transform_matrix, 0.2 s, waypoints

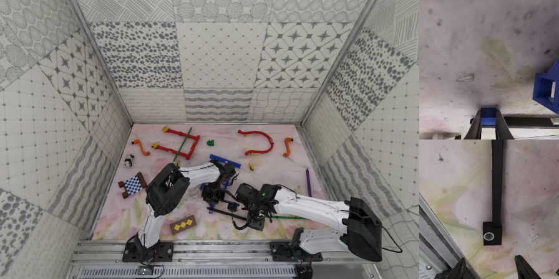R 107 -137 64, 0 -1 -100, 95 -30 0, 57. L 194 38 17, -25 4 -97, -23 -97 2, 16. Camera -118 57 881, 64 -1 -77, 0 -100 0
right matrix: 0.297 0.955 -0.003 0.107 0.955 -0.297 -0.010 -0.137 -0.010 0.001 -1.000 0.064; gripper: 0.057
left matrix: 0.943 -0.226 -0.245 0.194 -0.224 -0.974 0.038 0.038 -0.247 0.019 -0.969 0.017; gripper: 0.016

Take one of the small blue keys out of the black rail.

right matrix: 0.299 0.954 0.001 0.108 0.954 -0.299 -0.006 -0.137 -0.005 0.003 -1.000 0.057; gripper: 0.056
left matrix: 0.943 -0.226 -0.246 0.193 -0.224 -0.974 0.038 0.038 -0.248 0.019 -0.969 0.017; gripper: 0.000
